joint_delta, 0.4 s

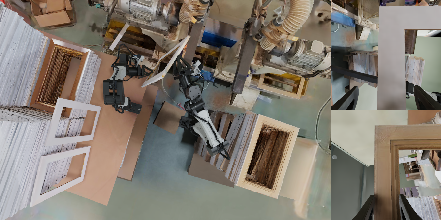R joints 45 61 60 9 7 106, 283 2 463, 79 60 15, -6 32 -95, 37. L joints 16 90 37 -36 70 0, 253 153 103, 26 -90 -34, 8 -33 94, 81. Camera 5 10 1349, 3 -2 -100, 28 -96 3

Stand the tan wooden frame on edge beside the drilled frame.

R500500500500500500463 L453469440720504309499
